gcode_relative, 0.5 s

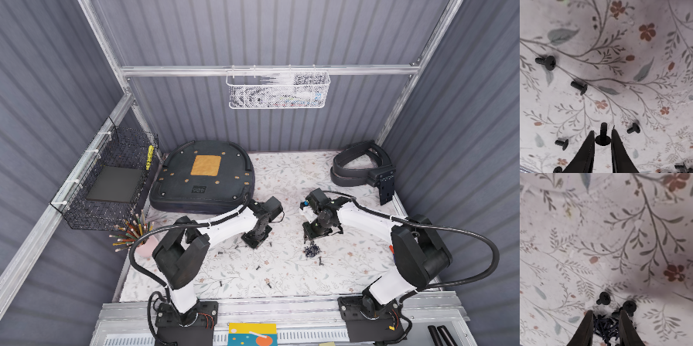R 244 -134 36, 4 24 -97, 33 -92 -21, 23. L 223 69 52, 8 0 -100, 73 -69 6, 14. Camera -126 63 881, 64 -1 -77, -3 -100 -1

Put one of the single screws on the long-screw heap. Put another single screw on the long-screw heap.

T1 G91 G1 X-1.2 Y-22.0 Z18.7 A-0.1 B0.8 C-1.0 S33.1
T2 G91 G1 X-15.1 Y-58.1 Z1.3 A-3.2 B0.7 C-3.3 S0.0
